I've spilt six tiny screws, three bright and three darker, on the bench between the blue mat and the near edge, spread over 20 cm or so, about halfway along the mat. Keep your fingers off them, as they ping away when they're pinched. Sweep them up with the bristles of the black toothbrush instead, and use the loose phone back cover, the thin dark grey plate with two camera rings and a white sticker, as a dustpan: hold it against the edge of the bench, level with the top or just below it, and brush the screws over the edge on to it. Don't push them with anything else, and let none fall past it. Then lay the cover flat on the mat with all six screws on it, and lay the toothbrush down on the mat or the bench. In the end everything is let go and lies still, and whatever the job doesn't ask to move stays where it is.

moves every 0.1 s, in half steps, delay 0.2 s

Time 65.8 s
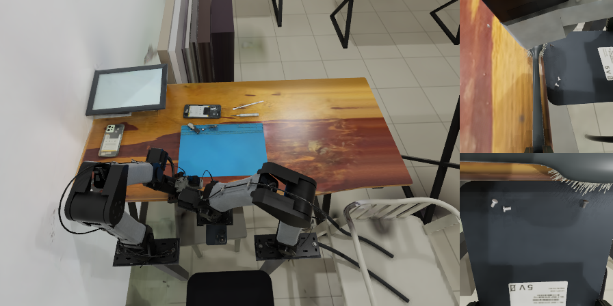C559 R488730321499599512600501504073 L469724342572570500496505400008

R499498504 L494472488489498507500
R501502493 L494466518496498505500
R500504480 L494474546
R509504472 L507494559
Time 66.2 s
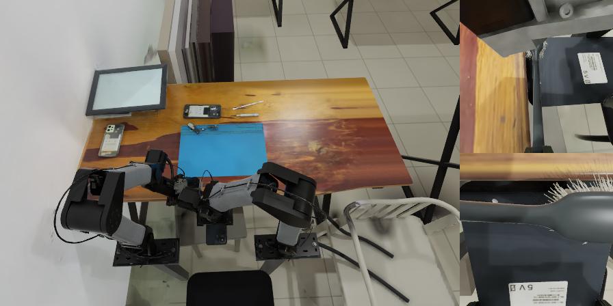C559 R488730321499599512600501504073 L469719341571570498496502400008

R517506465 L519512563493498505500
R520508465494502498500 L515520540491498505500
R543516465490502497500 L521520545491496505500
R563526466487500497500 L525520553492496507500
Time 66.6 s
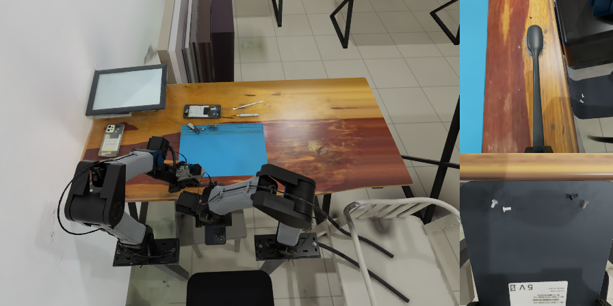C559 R487730322498598519600501504073 L472716352572570500496504400008

R566526465485500496500 L519520543492496507500
R573526459481500495500 L505522519489496507500
R575524457478498495500 L496524502489496507500
R566522455478496495500 L496524499491496508500
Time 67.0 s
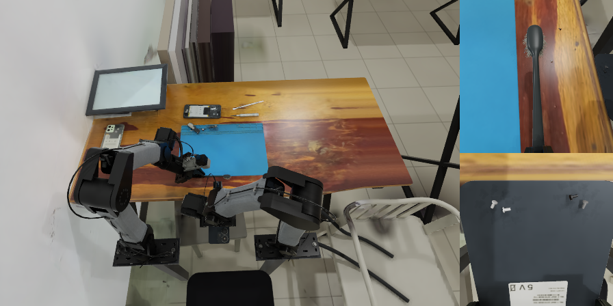C559 R492730323498597523600502503073 L476716359572570500496504400008

R562522454475496496500 L495524496492498507500
R560524453475494496500 L495524496492498507500
R561524451475496496500 L495518496495498506500
R555526449475494496500 L496510499
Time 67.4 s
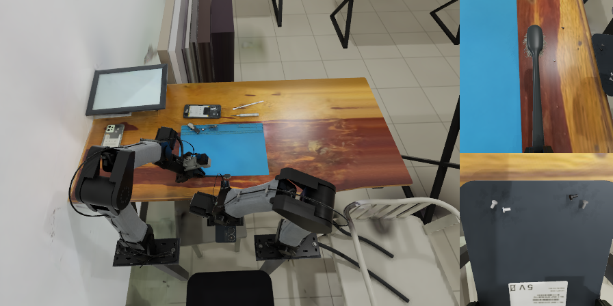C559 R498730324498597524600502502073 L475717359571571499497501400008

R542522454474494495500 L498506499
R532520459474494495500 L498504499
R525516461474494495500
R520512462474494497500
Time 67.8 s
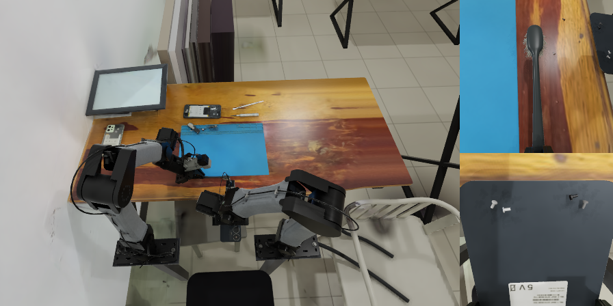C559 R501730324498597525600502502073 L475718359569572499497501400008

R513510464474496497500
R508510461474496500500
R505510458476494501500
R510514455474494500500
